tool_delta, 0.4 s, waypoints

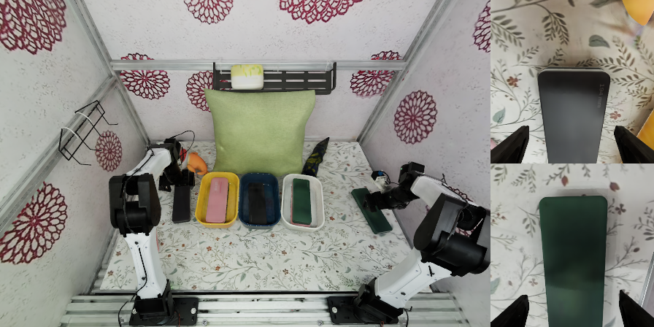R 520 738 399, -4 97 24, 99 1 13, 85. L -278 747 484, -2 100 5, 99 1 15, 86. Camera 793, 0 77 64, 100 0 0

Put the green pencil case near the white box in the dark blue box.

R497504531499501500501 L501500523500504499501
